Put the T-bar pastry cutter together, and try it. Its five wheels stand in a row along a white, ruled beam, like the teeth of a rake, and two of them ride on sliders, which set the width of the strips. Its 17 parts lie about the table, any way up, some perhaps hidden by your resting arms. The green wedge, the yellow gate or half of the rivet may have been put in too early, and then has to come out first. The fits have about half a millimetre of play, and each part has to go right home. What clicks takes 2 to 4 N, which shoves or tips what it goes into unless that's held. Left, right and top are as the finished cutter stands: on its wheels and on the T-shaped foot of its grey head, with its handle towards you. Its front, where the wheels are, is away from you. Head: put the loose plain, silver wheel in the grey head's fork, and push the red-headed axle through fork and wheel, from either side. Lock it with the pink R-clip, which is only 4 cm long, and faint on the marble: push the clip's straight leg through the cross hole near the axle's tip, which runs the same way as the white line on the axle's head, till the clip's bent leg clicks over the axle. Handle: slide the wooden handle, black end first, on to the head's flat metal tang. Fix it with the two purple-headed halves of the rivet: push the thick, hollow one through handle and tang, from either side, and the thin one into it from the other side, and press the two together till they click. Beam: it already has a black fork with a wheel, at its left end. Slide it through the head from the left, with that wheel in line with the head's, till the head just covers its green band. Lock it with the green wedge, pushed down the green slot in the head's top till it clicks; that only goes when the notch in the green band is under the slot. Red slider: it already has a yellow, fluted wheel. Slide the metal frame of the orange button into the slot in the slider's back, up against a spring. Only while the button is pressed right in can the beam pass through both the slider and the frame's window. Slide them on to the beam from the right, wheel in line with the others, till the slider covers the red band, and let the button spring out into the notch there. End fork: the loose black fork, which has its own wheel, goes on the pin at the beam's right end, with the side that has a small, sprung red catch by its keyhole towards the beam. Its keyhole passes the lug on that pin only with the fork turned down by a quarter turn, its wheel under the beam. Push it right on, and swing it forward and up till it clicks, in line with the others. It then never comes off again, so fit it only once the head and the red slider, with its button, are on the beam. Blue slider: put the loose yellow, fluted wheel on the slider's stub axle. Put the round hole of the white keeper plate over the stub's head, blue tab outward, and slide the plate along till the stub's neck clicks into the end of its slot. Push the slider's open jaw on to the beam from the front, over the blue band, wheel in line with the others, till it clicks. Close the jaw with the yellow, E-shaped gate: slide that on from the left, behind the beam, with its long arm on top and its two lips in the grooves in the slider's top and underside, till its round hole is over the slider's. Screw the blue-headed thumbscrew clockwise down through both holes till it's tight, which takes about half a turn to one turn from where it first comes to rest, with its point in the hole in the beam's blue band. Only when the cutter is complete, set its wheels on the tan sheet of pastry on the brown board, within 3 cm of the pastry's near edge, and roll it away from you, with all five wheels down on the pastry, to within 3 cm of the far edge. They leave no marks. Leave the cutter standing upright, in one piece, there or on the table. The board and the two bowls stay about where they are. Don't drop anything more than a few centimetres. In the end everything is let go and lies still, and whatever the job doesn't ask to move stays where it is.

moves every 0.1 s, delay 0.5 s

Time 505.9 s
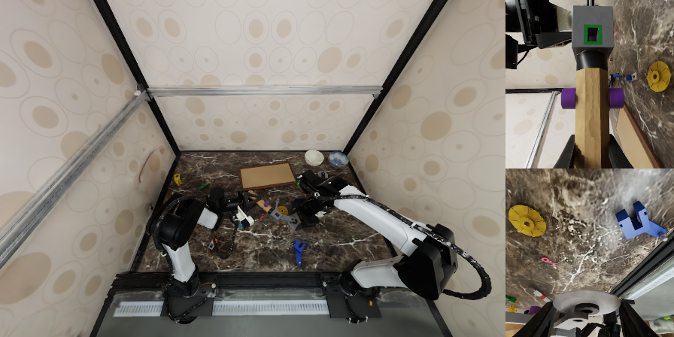C551 R544667313465593492525501403060 L510666338598505520495600499028

R506498503 L500501497
R506499502 L501501497
R505499501 L501502497
R505500501 L501502497
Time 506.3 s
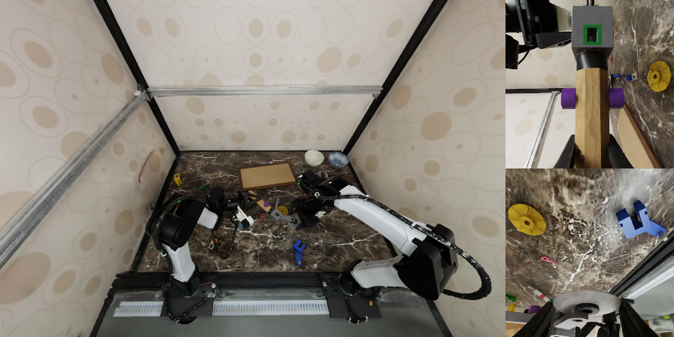C551 R544666313464593492526502403060 L510666338598505520495600499028

R505500501 L501502497
R505500501 L501502497
R505500501 L501502497
R505500501 L501502497
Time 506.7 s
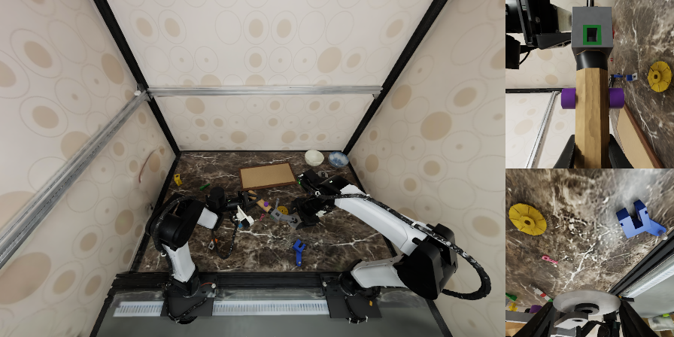C551 R544666313464593492525501403060 L510665338598505520496600499028

R505500501 L501502497
R505500501 L500502497
R503500501 L500502497
R502500501 L500502498
R502500502 L500502498
R502500502 L500502498
R501500502 L500502498
R501500502 L500502498
R501500502 L500502498
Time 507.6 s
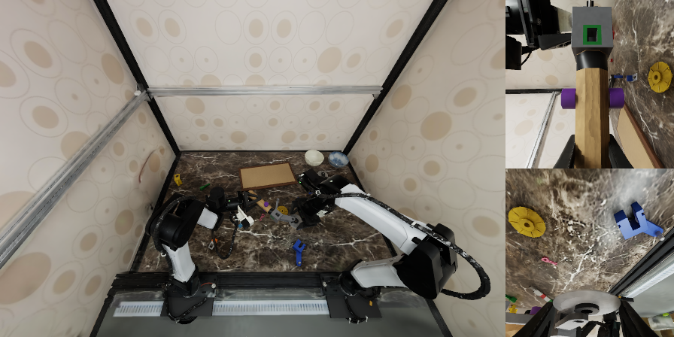C551 R545666313464593491525500403060 L510665338598505520496600499028

R501500502 L500502499
R501500502 L500502499
R501500502 L500502499
R501500502 L500502499
R499500503 L500502499
R496500502 L500502499
R494501502502500499500 L500502499
R493501503 L500502499
R492501504503500499500 L500502499
R490500504 L500502499
R489500504503500499500
R488500504
R489500504
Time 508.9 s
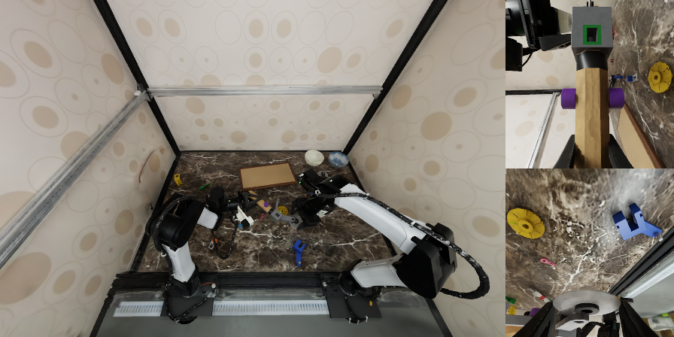C551 R545666313466594491525499403060 L510665338598505519495600500028

R491500504 L499501502
R492500503 L499501502
R492500503 L499501502
R492500503 L499501502
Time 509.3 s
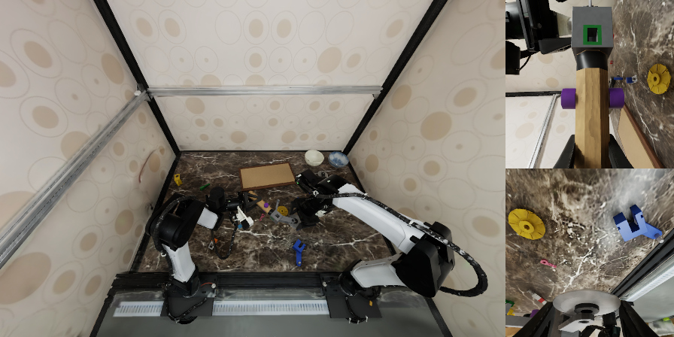C551 R544667313469595491526500403060 L510665337598505518495600500028

R492500503 L499501502
R492500503
R493500502
R495500502
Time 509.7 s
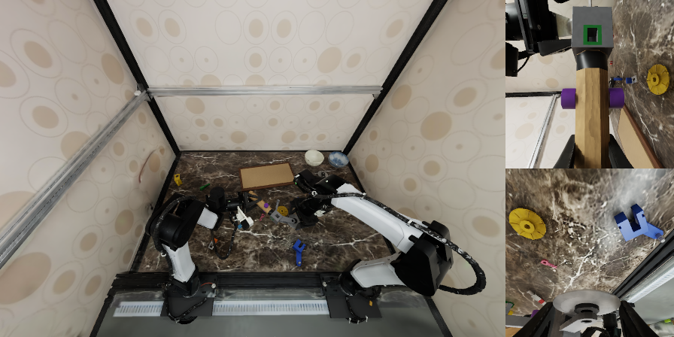C551 R544667313469595492525500403060 L510665337598505518495600500028

R498500501
hold
R500501498
R500501498
R500501498
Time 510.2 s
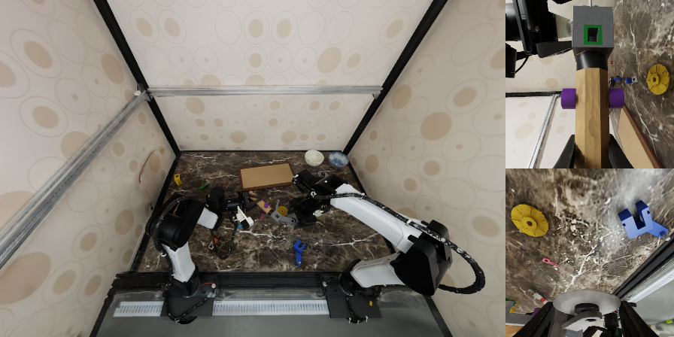C551 R542666314468594494525502403060 L510666337598505518495600500028

R500501498
R501501498
R501501498
R500501498
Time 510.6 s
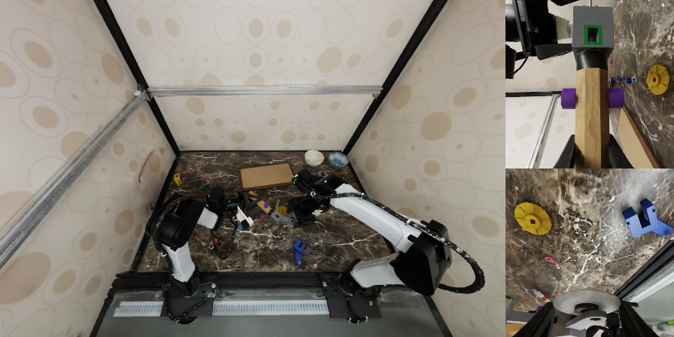C551 R542666315467594494525503403060 L510666337598505518495600500028

R501501498
R500501497
R500501496499500499500
R500501495
R500501494499500498500
R501501495
R502501496
R503501497
R503501497
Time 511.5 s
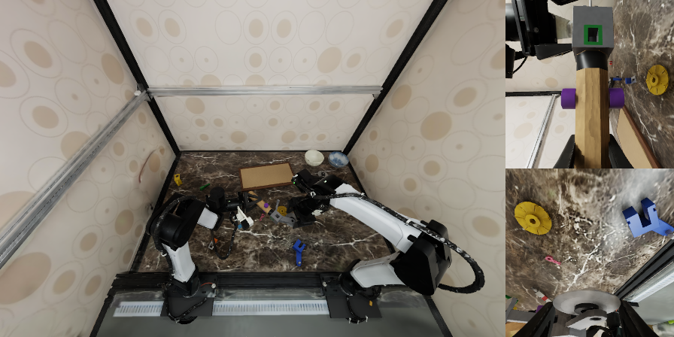C551 R541666314467594494525503403060 L510666337598505518495600499028

R503501497
R503501497
R503500497
R503500497
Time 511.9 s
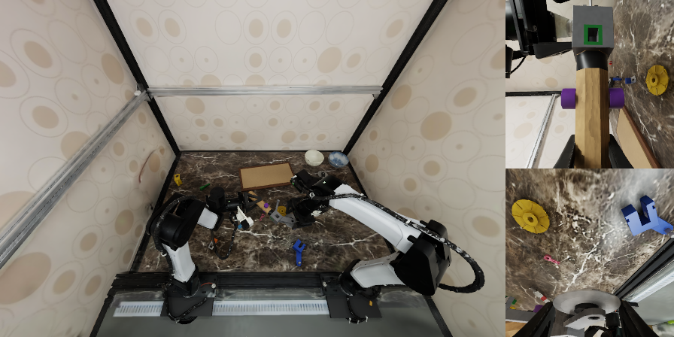C551 R541667314468595494525502403060 L510666337598505518495600499028

R502500497
R503501497
R503501497
R503500497
R502500497
R503500497
R503500497
R502500496500500498500
R501501496500500497500
R501500496500500497500
R503500498
R504500499
R504500499
R504500499
R504500498
R504500498
R504500498
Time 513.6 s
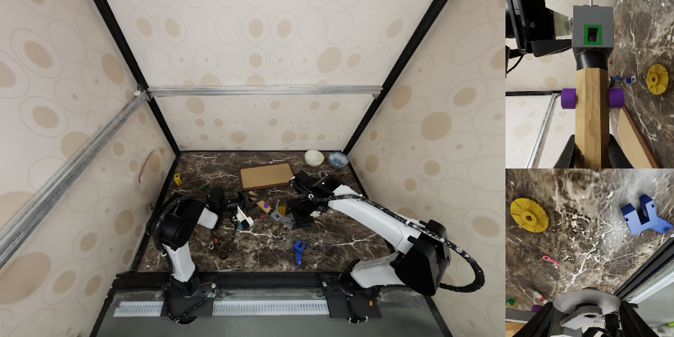C551 R540667313469595494525503403060 L510666337598505518495600499028

R504500498
R504500498
R504500498
R503500498
R503500499
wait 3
R501500500500500500522
R501500500500500500522
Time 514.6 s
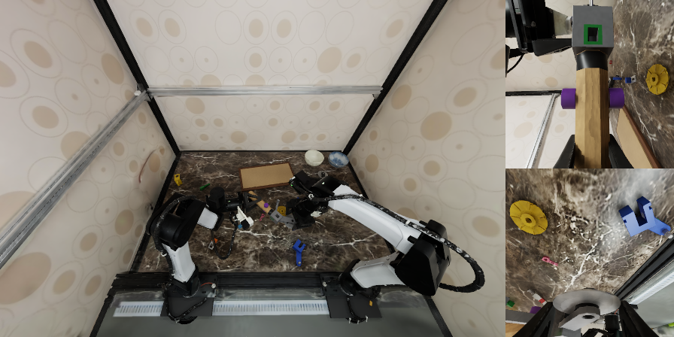C551 R541667313470595494525502403060 L510666337598505518495600499028

R501500500500500500513
hold
hold
hold
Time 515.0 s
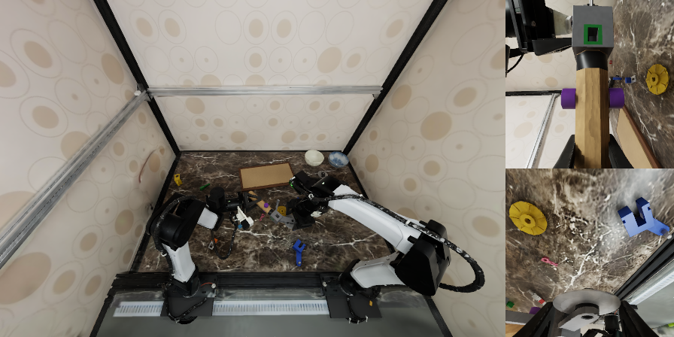C551 R541667313470595494525502403068 L510666337598505519495600499028

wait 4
R502494500
R503488500
R510476502502499500500
R517467505503499499500
R529473511509497495495
R538483515514495491495
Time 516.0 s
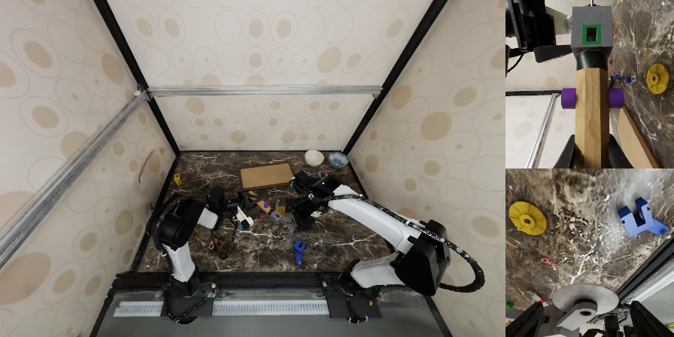C551 R541667313471595494525501403081 L510666337598505519495600500028

R533496511511495490493
R534504515513494488493
R536511519515493485493
R529511517512494488493
